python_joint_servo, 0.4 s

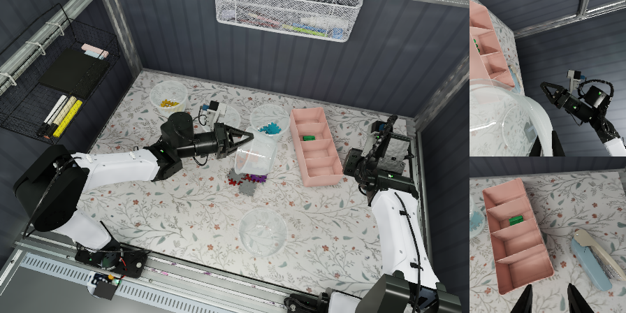R joints -2 77 59 -26 -5 1, 387 -310 192, 71 5 -70, 0 -100 -7, 35. L joints -31 91 47 39 31 -74, 344 -9 248, 46 -89 -7, -18 -17 97, 8. Camera -94 -89 864, 51 14 -85, 25 -97 0
right.servo_j([-0.032, 1.345, 1.024, -0.450, -0.079, 0.015])
right.gripper.move(0.035)
left.servo_j([-0.544, 1.581, 0.820, 0.672, 0.540, -1.283])
left.gripper.move(0.008)

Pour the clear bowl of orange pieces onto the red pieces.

right.gripper.move(0.036)
left.servo_j([-0.671, 1.372, 0.920, 0.008, 0.299, -0.914])
left.gripper.move(0.005)
